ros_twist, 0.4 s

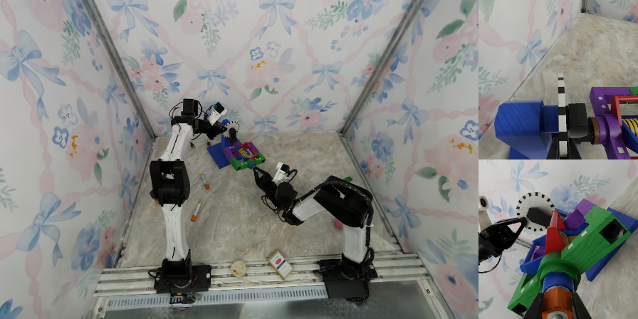R 374 8 150, 89 46 2, 22 -39 -89, 22. L 555 148 235, 41 -76 -50, -88 -47 0, 5. Camera -123 113 859, 62 -3 -78, -5 -100 1

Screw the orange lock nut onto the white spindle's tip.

right_twist: {linear: {x: 0.002, y: 0.000, z: -0.001}, angular: {x: 1.66, y: 0.90, z: 0.06}}
right_gripper: {position: 0.017}
left_twist: {linear: {x: 0.000, y: 0.000, z: 0.000}, angular: {x: 0.00, y: 0.00, z: 0.00}}
left_gripper: {position: 0.000}
